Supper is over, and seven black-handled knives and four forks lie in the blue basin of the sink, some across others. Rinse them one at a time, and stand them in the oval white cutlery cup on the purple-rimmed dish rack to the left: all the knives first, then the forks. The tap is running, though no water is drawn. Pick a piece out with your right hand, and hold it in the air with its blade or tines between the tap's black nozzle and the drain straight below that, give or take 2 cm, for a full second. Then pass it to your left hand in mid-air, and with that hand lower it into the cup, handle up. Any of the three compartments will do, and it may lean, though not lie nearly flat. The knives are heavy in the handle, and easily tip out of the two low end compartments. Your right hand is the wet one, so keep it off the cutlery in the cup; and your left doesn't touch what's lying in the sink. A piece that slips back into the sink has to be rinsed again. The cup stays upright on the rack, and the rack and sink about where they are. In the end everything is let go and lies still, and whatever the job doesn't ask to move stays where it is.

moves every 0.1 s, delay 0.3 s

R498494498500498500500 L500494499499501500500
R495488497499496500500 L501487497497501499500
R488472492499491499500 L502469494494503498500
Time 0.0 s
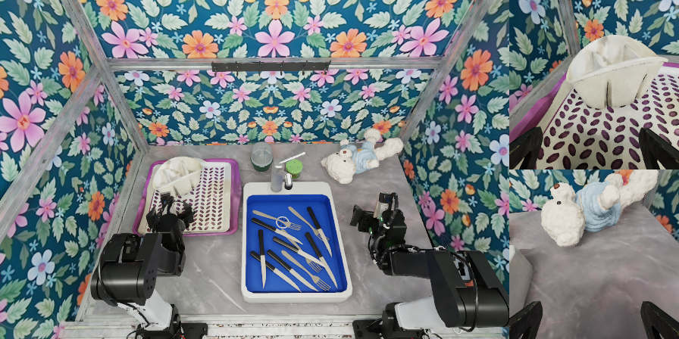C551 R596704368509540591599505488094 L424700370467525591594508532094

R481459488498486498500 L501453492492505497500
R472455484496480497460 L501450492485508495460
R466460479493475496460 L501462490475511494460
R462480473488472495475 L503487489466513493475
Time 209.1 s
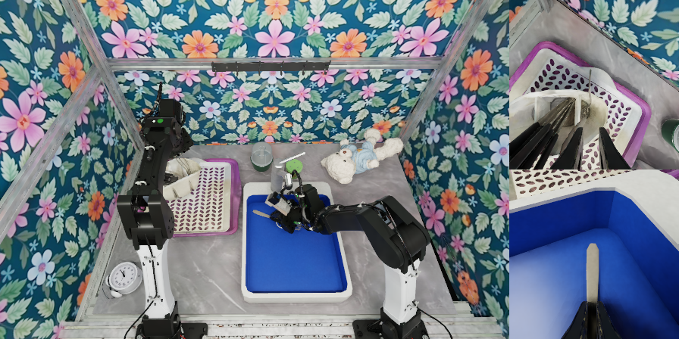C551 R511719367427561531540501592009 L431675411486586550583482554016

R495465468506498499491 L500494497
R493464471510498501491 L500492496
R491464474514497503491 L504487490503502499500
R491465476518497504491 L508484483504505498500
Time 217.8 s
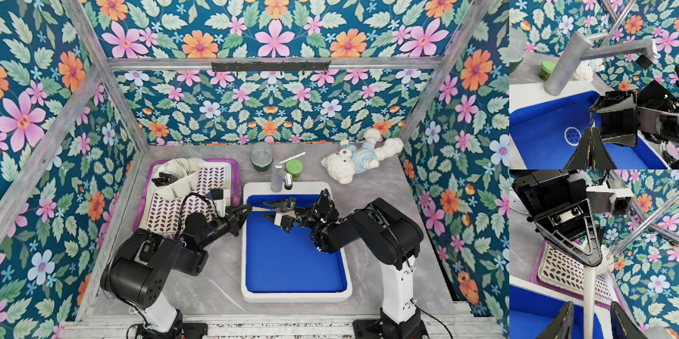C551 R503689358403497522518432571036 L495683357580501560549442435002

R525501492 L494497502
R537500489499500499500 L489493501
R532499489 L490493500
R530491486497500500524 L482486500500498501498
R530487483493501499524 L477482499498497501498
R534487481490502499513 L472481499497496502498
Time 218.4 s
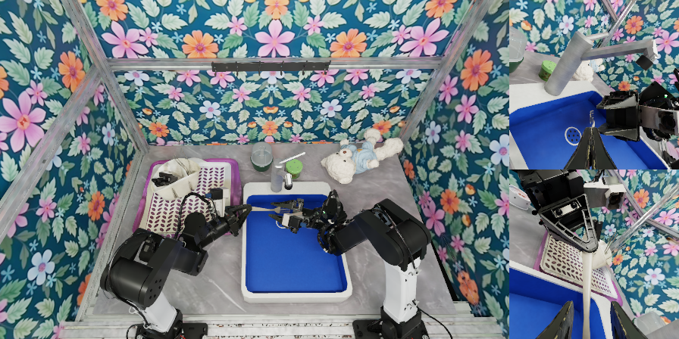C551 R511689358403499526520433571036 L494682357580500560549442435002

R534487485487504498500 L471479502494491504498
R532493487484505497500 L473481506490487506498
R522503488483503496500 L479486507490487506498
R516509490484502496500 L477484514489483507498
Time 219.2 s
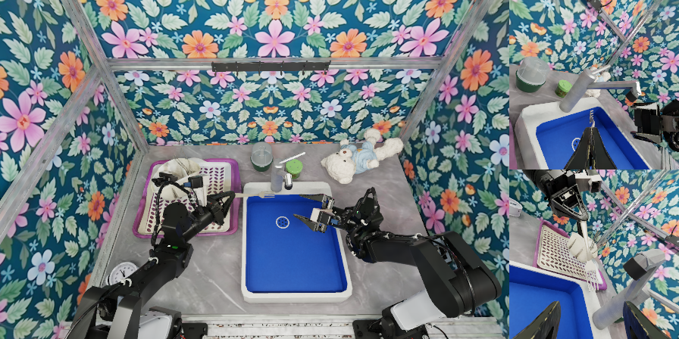C551 R529675352407502536527439574060 L480665360568505574562441448002

R501514494493498499500 L472485516484472510498
R501512495494498499500 L471486515484471510498
R501511495495498499500 L470485513485471510498
R501510496496499499500 L470486514485471510498
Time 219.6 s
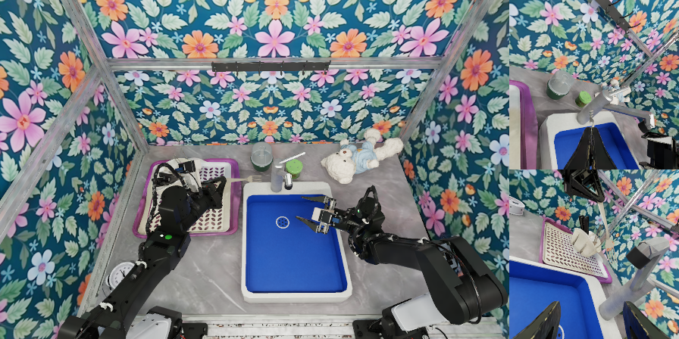C551 R530676352407504536527442577060 L475654365550514585574441466002

R500507497 L469488514485470510498
R500504499 L468489513485470510498
R500502500 L467488511485470509498
L466488510486470509498
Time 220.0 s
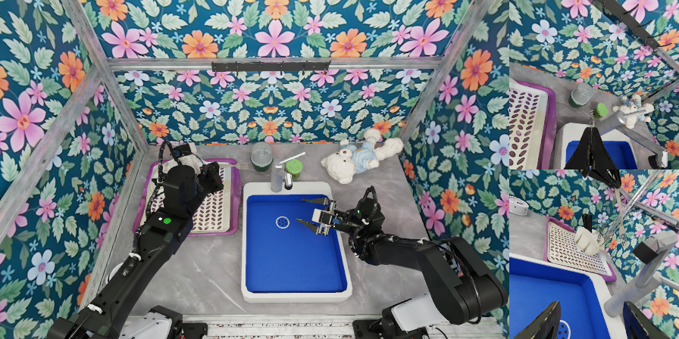C551 R530678351407506535526445579060 L470644372523527593584446495002

L466488509486470509498
L466491509486471510498
L465493509485471510498
L464497509485471510498
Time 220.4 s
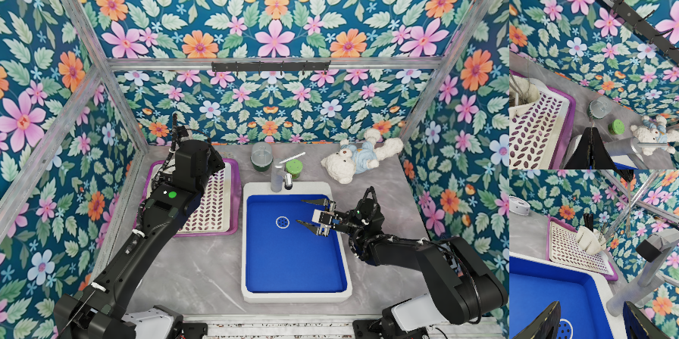C551 R530679350407507535526445580060 L465638378500536593585451519002

L464499508485471510498
L462508509485471511498
L462513509486473511498
L465516504487478510498
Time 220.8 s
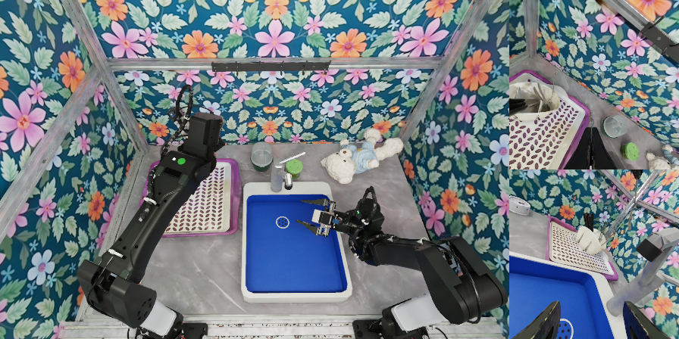C551 R530679350407507535526446580060 L459632386475544586579458544002

L467516500489481509498
L470512497491485508498
L474508497493487507498
L477507497494489506498
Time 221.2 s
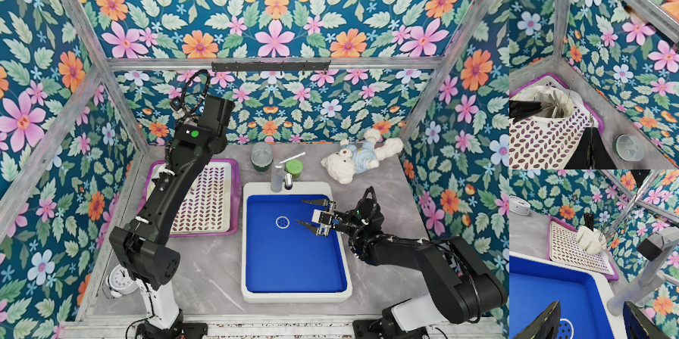C551 R530679350407507535526446580060 L454635394456550574570468563002

L479506497494490506498
L480506496494491506498
L481505496495491506498
L481505496494492506498
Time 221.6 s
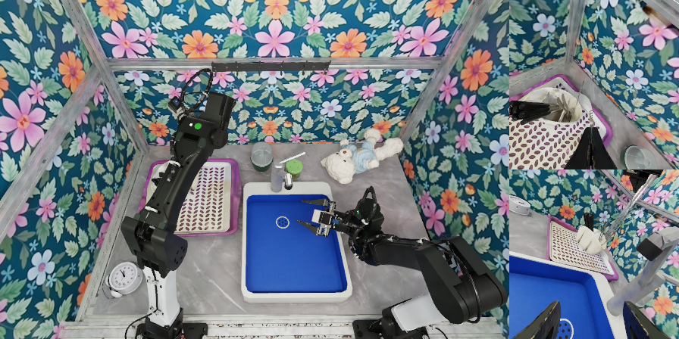C551 R530679350407507535526446580060 L450638396448552568565472571002

L481505496494492506498
L483503494495493506498
L484503492495494506498
L485501490495495505498
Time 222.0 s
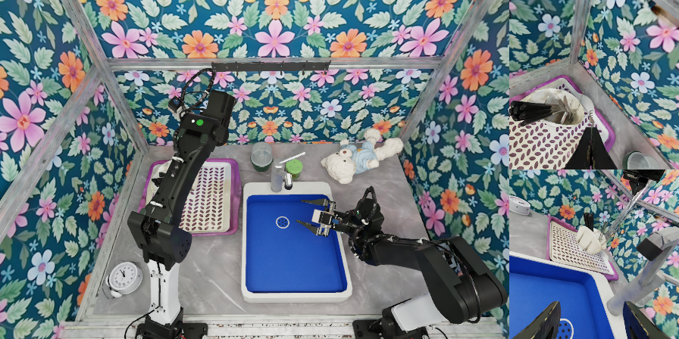C551 R530679350407507535526446580060 L449639398445553565562473574002

L486500491496496505498
L486500492496496505498
L486501492496496505498
L488501492496497505498
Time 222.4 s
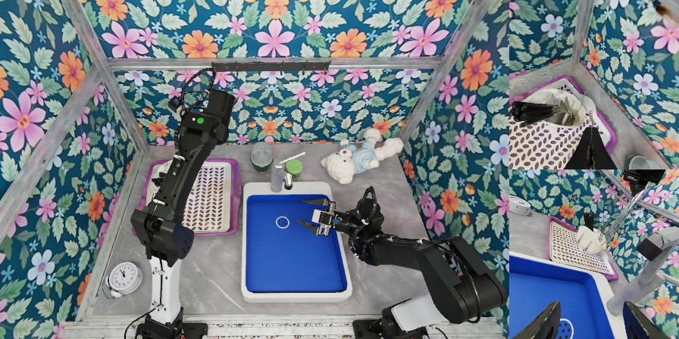C551 R530679350407507535526446580060 L448640398444553564561474575002

L492501494497498503498
L497500496
L499500498
hold
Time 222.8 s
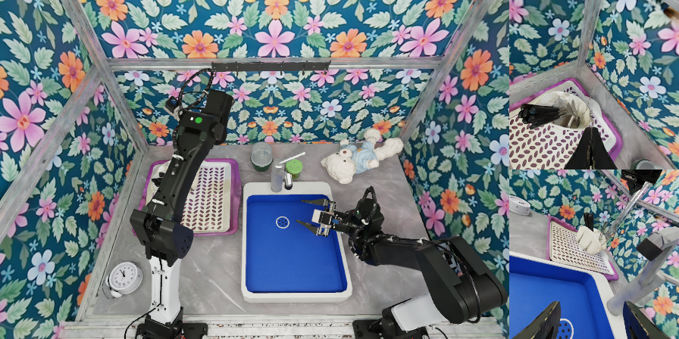C551 R530679350407507535526446580060 L445640397440553561559478578002

hold
L501498501
L501499501
hold
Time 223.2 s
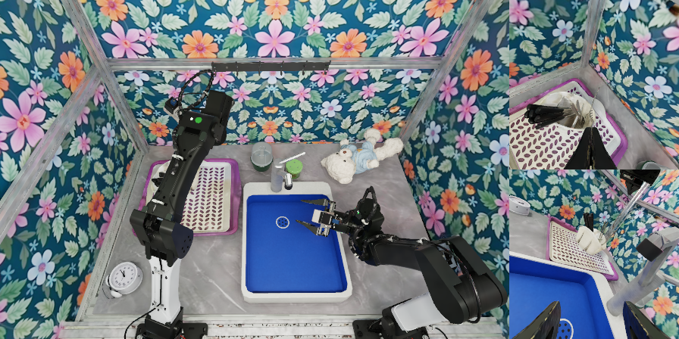C551 R530679351407507535526446580060 L444640396439553559559480578002

hold
hold
hold
hold
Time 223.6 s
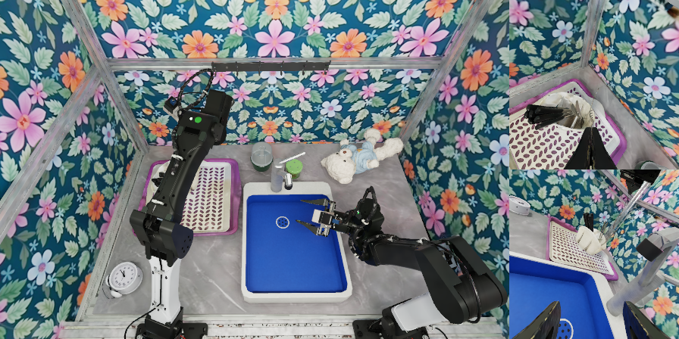C551 R530679351407507535526446580060 L444640396439553559559480578002

L499507503499500499498
L497513504498501498498
L492527507496501495498
L490537509494503491498
L492525507497503490498
L494519507499505489498
L496518508500505488498
L496522508499506488498
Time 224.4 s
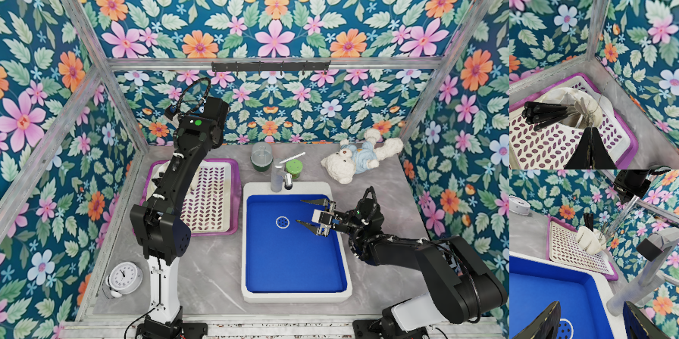C551 R530679351407507535526446580060 L440652398439559553557485581002

L495522509499506488498
L497519508499506489498
L498516506499505491498
L499511504499505493498
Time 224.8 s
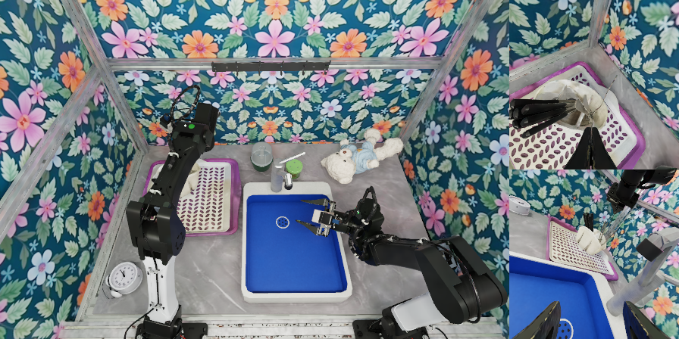C551 R530679351407507535526446580060 L437662401445567551556484581002

L501511503499505494498
L503513502498505495498
L503516502497504495498
L504518502497504495498
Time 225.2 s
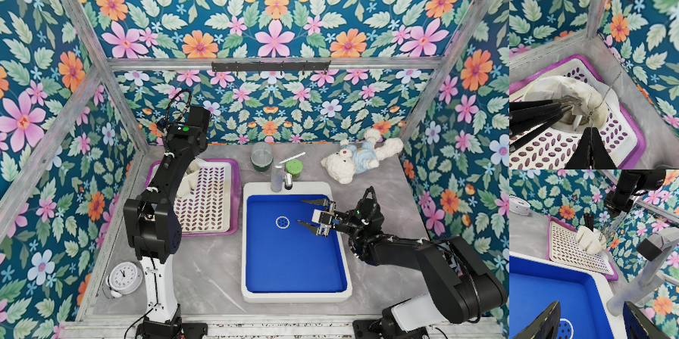C551 R530679351407507535526446580060 L434668403451571551556481580002

L504521502496504495498
L505522501496504495498
L505524501495504496498
L506525500495504496498
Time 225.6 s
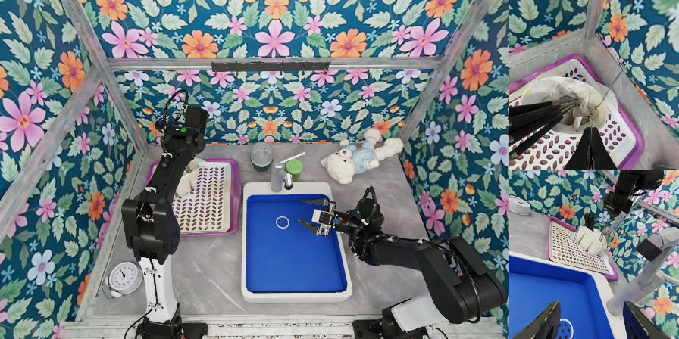C551 R530679351407507535526446580060 L433668404452571552556479580002

L506524499494504496498
L505521499495503497498
L503513499496502498498
L503509499497502498498
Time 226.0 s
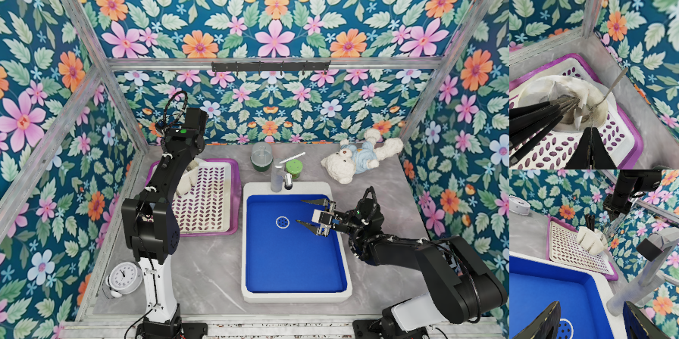C551 R530679351407507535526446580060 L434671404454571553557478579002

L503508499498502498498
L503508499498502498498
L502507499498502499498
L503503501
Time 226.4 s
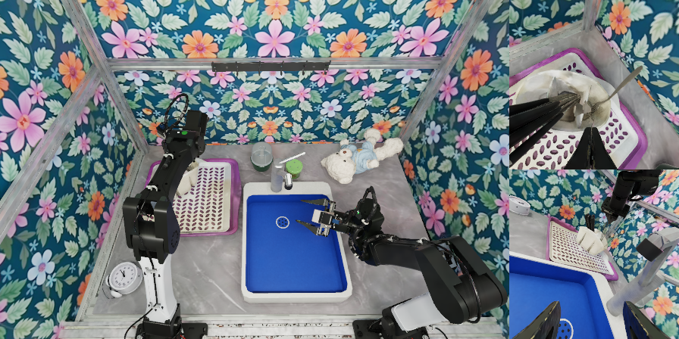C551 R530679351407507535526446580060 L434673404455573552557479579002

L503503500
L503502500
L503502500
L502502500
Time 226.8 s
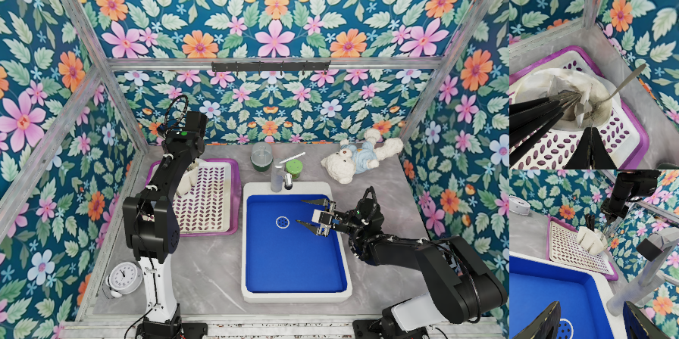C551 R530679351407507535526446580060 L434675404456574551557479579002

L502502500
L502502500
L502502499
L502502499
